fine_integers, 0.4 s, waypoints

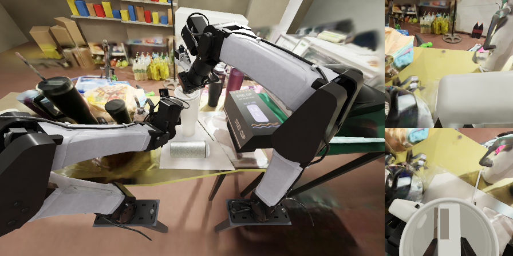R 371 21 275, 46 32 -82, 58 -81 1, 24. L 360 109 174, 93 13 -35, 14 -99 2, 15. Camera -80 9 567, 65 -1 -76, -1 -100 1
37132,2123,27482,-27091,-8693,-8434,2424,35961,10876,17429,-25163,-1967,-17510,1467

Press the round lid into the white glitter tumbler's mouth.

37623,2015,26640,-27511,-9059,-7126,0,35590,11003,16719,-25369,-1571,-16863,0
